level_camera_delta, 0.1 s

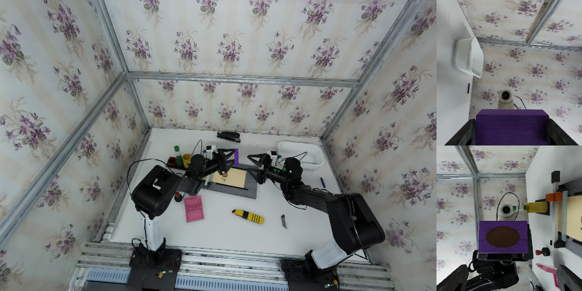R 152 692 484, -85 12 52, 10 99 -7, 87. L 77 690 526, 87 -5 49, -11 -99 8, 70. Camera 889, 1 76 65, 100 -1 0

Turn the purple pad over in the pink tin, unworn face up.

R500500500500500500501 L482499477499499521495
